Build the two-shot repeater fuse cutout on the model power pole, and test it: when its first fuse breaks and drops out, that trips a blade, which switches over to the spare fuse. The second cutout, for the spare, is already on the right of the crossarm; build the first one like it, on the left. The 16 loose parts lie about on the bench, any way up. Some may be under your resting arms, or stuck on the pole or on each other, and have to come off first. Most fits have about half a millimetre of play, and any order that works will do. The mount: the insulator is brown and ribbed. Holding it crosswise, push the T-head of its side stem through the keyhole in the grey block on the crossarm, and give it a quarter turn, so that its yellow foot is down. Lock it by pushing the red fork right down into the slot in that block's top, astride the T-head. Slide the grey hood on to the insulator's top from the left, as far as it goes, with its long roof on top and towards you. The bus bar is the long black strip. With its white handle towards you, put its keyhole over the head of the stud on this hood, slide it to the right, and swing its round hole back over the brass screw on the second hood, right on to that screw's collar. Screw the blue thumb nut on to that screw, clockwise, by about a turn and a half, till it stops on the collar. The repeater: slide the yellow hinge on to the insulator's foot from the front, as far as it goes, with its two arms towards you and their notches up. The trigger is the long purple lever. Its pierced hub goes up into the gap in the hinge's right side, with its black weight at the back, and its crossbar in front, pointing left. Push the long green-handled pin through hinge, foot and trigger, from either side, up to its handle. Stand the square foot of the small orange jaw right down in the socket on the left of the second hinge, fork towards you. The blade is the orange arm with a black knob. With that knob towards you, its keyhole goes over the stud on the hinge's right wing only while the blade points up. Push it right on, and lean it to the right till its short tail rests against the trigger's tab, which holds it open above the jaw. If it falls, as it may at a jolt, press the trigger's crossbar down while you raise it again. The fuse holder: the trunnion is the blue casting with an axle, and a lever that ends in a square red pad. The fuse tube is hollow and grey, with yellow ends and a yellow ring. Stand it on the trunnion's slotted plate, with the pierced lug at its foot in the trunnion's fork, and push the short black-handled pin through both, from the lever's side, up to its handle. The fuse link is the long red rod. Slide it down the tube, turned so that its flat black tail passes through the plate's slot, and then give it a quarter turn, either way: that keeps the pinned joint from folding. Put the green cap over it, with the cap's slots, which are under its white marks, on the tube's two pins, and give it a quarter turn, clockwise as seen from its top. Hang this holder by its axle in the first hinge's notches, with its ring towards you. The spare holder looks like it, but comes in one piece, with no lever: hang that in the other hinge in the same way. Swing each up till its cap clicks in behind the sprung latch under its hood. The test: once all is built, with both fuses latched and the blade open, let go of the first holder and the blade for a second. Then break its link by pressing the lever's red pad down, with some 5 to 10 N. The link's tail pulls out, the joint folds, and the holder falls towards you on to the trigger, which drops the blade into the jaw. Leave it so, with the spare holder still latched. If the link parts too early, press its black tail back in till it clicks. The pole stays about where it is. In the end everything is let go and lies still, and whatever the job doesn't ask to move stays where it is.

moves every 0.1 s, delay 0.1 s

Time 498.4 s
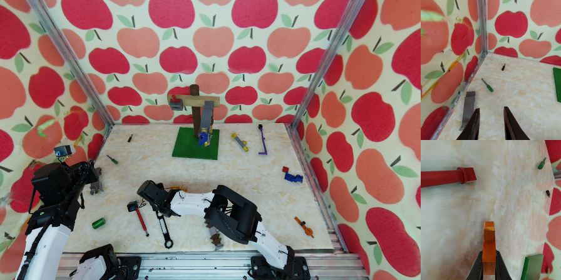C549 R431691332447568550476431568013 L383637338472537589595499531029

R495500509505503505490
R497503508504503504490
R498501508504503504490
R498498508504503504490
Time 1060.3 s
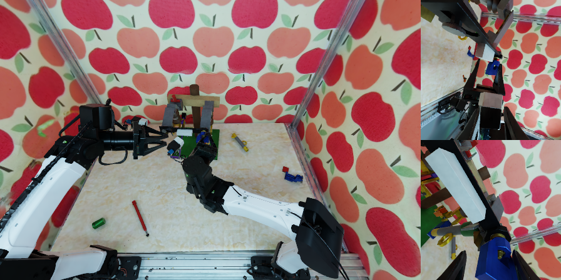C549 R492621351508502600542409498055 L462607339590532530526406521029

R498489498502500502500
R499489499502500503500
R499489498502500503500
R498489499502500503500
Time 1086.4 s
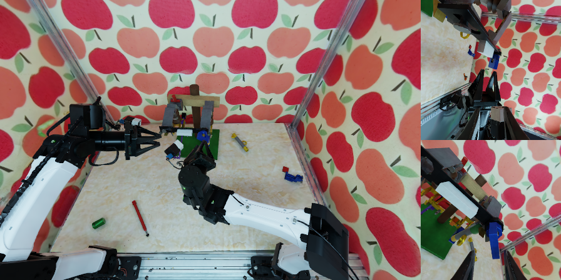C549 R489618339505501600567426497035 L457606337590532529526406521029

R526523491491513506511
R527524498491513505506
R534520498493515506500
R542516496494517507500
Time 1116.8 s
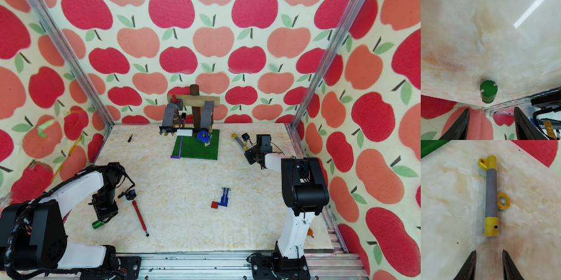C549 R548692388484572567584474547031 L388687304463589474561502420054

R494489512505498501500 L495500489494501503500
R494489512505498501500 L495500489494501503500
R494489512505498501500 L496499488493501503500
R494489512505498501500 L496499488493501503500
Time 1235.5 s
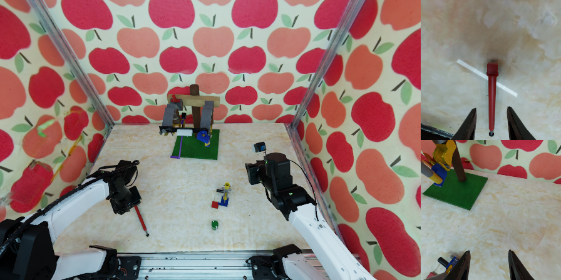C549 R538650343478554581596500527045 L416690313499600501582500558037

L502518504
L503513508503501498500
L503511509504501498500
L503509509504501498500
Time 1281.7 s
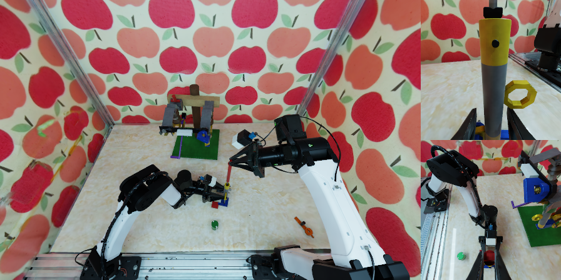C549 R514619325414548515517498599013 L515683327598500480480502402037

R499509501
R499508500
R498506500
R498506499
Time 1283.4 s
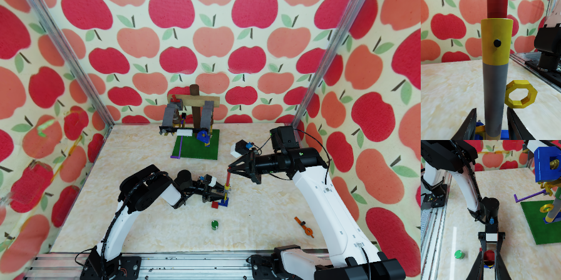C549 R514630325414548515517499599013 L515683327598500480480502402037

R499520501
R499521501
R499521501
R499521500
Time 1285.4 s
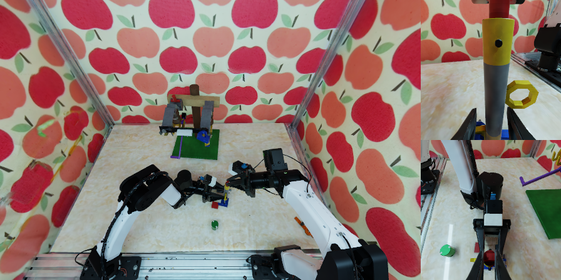C549 R514655325413548516516497599013 L515683327598500480480502402037

R498508501
R498506501
R499506501
R498506501
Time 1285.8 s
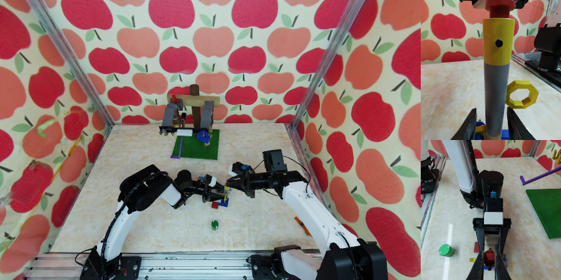C549 R514656325413547516517497599013 L515683327598500480480502402037

R498506501
R499506501
R498506501
R498506500
R499506501
R499506501
R499505501
R498505500
R498505500
R499506501
R499507501
R499507501
R499507500
R499507500
R499506500
R498506500
R499506500
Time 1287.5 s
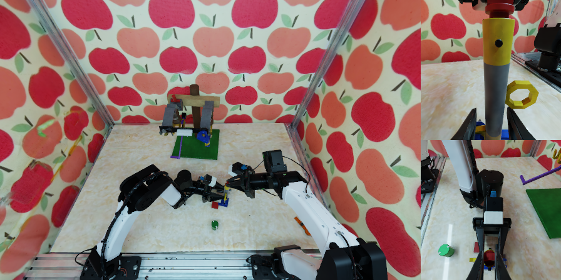C549 R514656325413547516517497599013 L515683327598500480480502402037

R499506500
R499505500
R499505500
R499505500
R499505500
R499505500
R499505500
R499504500
R499503500
R500502500
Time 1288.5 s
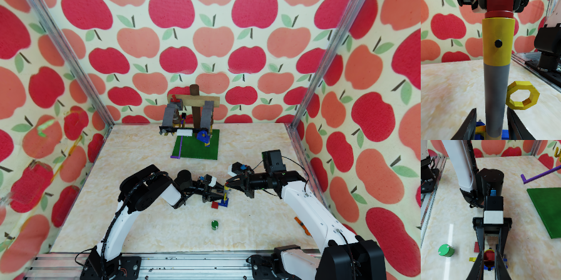C549 R514657325413548515516498599013 L515683327598500480480502402037

R500502500
R500502500
hold
R500502500
R500502500
R500502500
R501502500
R501502500
R501502500
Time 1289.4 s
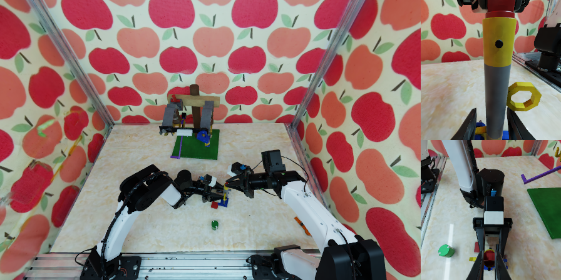C549 R514657325413548515516498599013 L515683327598500480480502402037

R501502500 L500500499500500500463
R501502500 L499500497500500500463
R501502499499509500490 L499500499500499500482
R501502498499517500490 L499500499500499500482
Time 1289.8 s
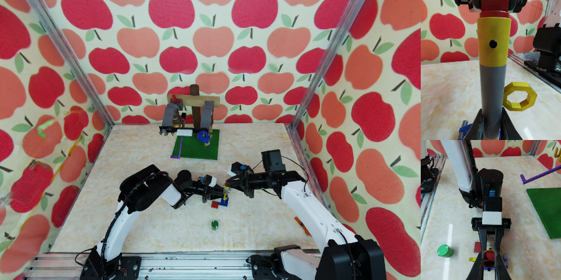C549 R514657325414547517518498598013 L515683327598500480480502402020

R500502498499523499490 L499500498500499500482
R501501501498526499490
R501502503496528500490
R502502504496529501490 L500500502498498501490
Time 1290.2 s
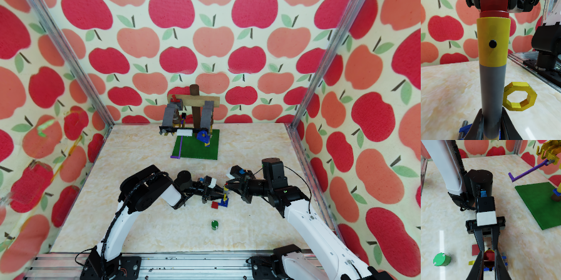C549 R513657324420547536538495592013 L515683326598499479479505402020

R502502505496530501490 L500500502498498501490
R503502504496531502490 L500500503498498501490
R503502504496531502490 L500501503498498501490
R504502504496531502490 L500500502498498501490
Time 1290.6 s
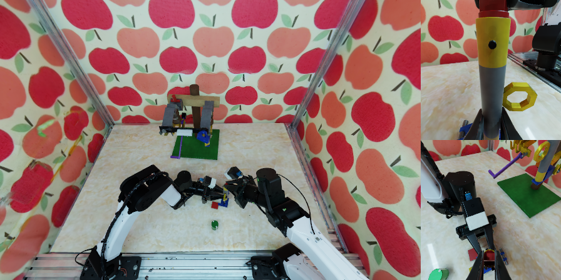C549 R512657324433548557562495578013 L515683326598499479479505402020

R505502504497531502490 L500500502498498501490
R505502503497531503490 L500500503
R506502502498531503490 L500500503
R506502502498531503490 L501500503
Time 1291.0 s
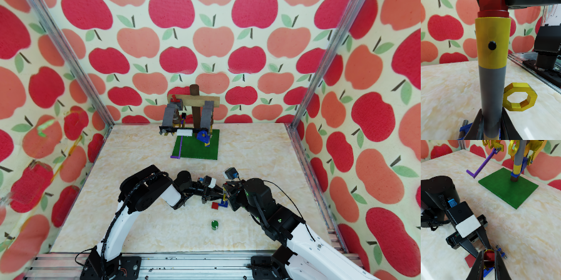C549 R512657324449548571579495561013 L514683325598499478479504402020

R506501502498531504490 L501500504
R506500503498531504490 L501500504
R506500502498531504490 L501500504
R506500501499531504490 L500500504
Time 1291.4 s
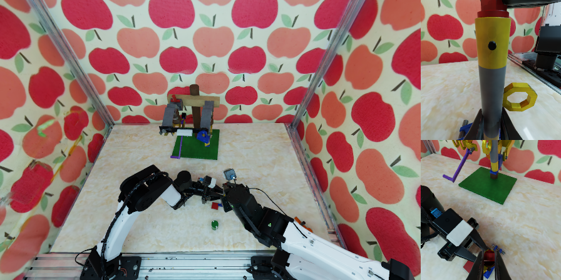C549 R511657324473547584594495533013 L515683325598499479479503402020

R505500500499530503490 L500500503
R505500500499529504490 L500500503
R505500499499529504490 L500500503
R505502498499528503490 L501500502
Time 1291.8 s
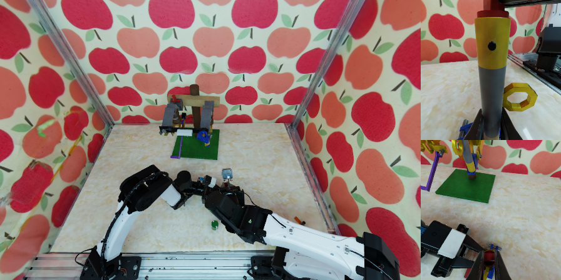C549 R511657325499547588600495504013 L514683326598499479479502402020

R505502497499528503490
R505502497499528503490
R505502496499520504490
R505502495499512504490
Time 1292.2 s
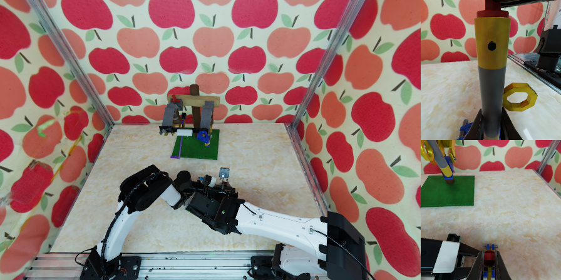C549 R511657326522546586597495477013 L515683326598499480480501402020

R504502495498505504490
R502502496498503503490
R500502497498502502490
R500502498497501502490
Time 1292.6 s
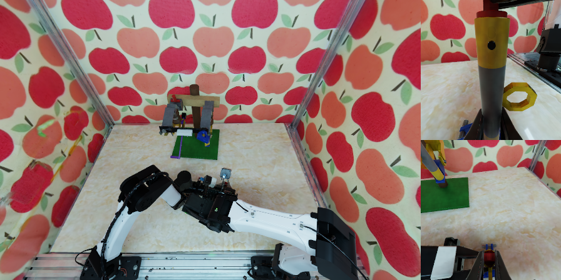C549 R512657325525545586596498473013 L515683326598499480480503402020

R500502498497501502490
R499502498497501501490
R499502498497500501490
R499502498497500501490
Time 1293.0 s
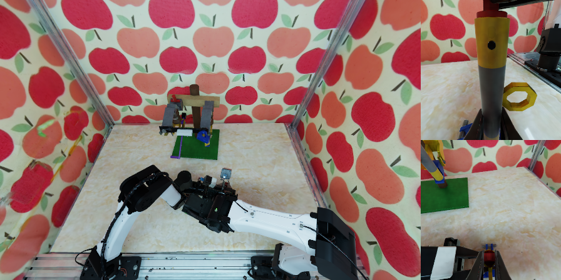C549 R512657325525545585596498473013 L515683326598500480480503402020

R499502498497500501490
R499502498497500501490
R499502498497500501490
R499502498497500501490
R499501499499500501490 L499500500499500500514
R500500500500500500490 L499500499499500500513
R499500500500500500527 L499500499499501500511
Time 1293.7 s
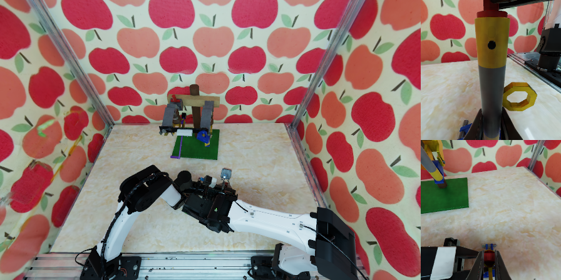C549 R512657325525545585596498473013 L515683326598500481481502402026

R499500500500500500527 L500497498
R500499501501500499522 L500496498
R502495502503500498500 L500496497
R502493503504500498500 L500496497
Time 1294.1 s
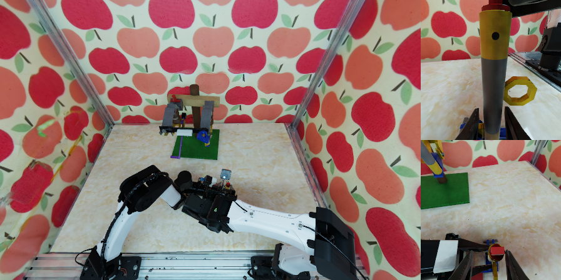C549 R511659324524549584596499473039 L515684326598501482482501402031

R502493503504500498500 L500496497
R503492504505500498500 L500496497
R503492504505500497500 L500497497
R504492504505501497500 L500497497
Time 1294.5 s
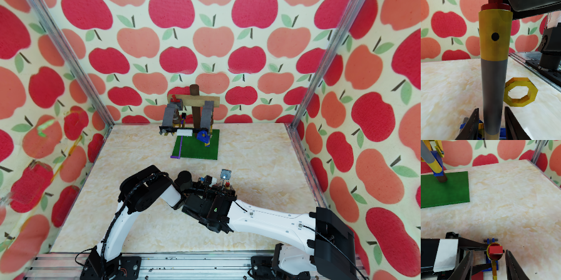C549 R511659324523550583596499474039 L515684326598501482482501402031

R504492503505501497500 L500497498
R504492503505501497500 L500497498
R503491504505500497500 L500496498
R503491504505500497500 L500496498
R503491504505500497500 L500497498
R503491504505500497500 L500497498
R504492504505500497500 L500497498
R504492504505500497500 L500496498
R504492504505500497500 L500497498
R504492504505501497500 L500497498
R504492503505501496500 L500496498
R504492503505500496500 L500497498
R503491504505500497500 L500497498
R504491504505500497500 L500497498
R504491504505501497500 L500497498
R504491504505501497500 L500497498
R504491504505501497500 L500497498
R504491504505500497500 L500497499
R504491504505500497500 L500497499
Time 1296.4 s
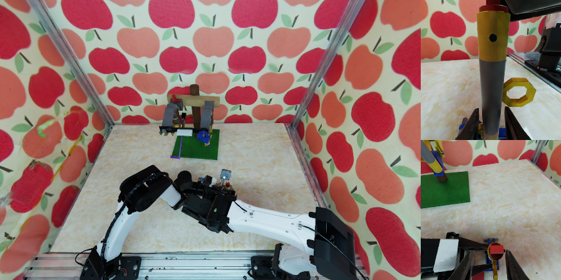C549 R511659324523550583596499474039 L515683326598500480480501402031

R504491504505500497500 L501498500
R504491504505501497500 L501498501
R504491504505501497500 L501498501
R504491504505501497500
R504491504505501497500
R504491504505501497500
R504491504505501497500
R504491504505501497500
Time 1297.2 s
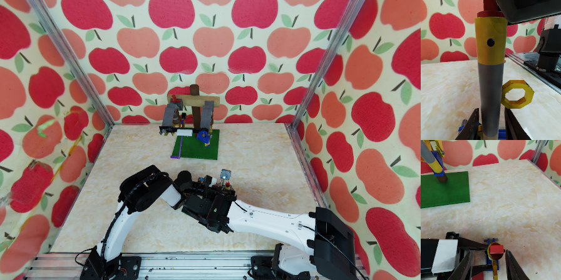C549 R511659324523550583596499474039 L515683326598500480480502402031

R504491504505501497500
R503492504505500497500
R503493503504500498500
R502495502
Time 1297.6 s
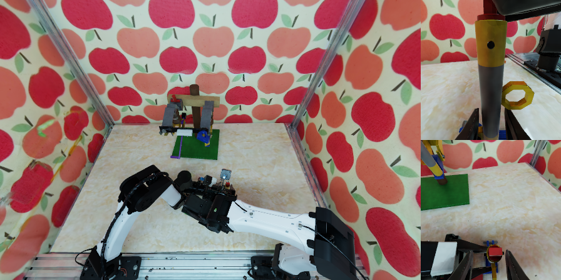C549 R511658324524547585596498473039 L515683326598499480480502402031

R502496502
R501497501
R501497501
R501497501
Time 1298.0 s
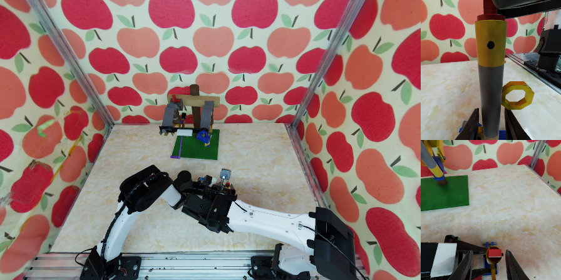C549 R511658325525547585596498474039 L515683326598499480480502402031

R501497501
R501497501
R501497501
R501498501
R501498501
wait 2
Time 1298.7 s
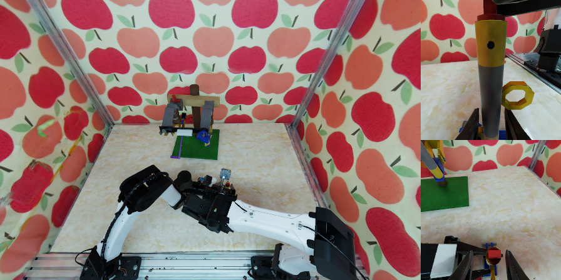C549 R511657325525546585596497474039 L515683326598499480480502402031

R498493490
R495488480
R492483472
R492481471499501501500
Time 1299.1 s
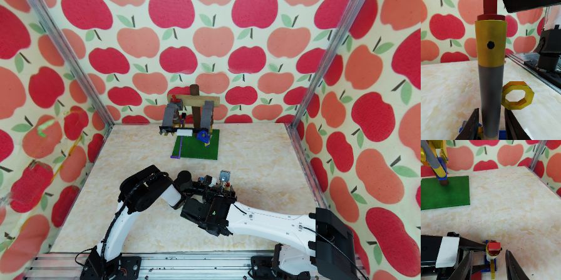C549 R509655320522546586597499476039 L515683326598499480480502402031

R500500473492498498514
R507517475485494495514
R508529475479490495508
R506533473476486496500
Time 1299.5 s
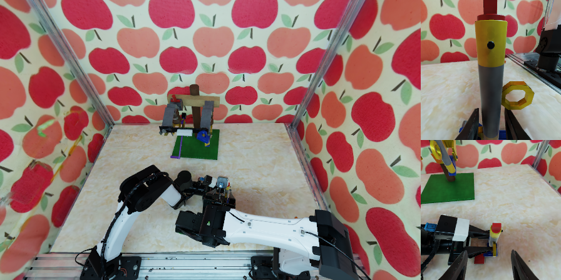C549 R509655313519551584598495481052 L515683326598499480480502402031

R498533472476482498500
R493534471476480499500
R490534471477478499500
R487533470477477500500
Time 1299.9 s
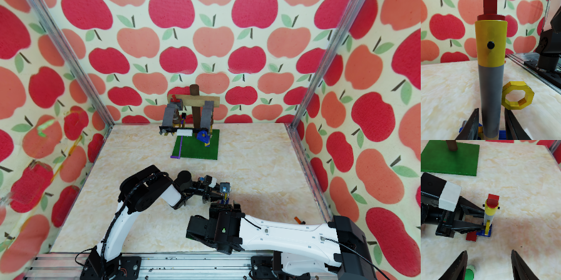C549 R511663306508566574600490498052 L515683326598499480480502402031

R486530469479475501500
R484528468480474502500
R483525468481473503500
R482524468482473503500
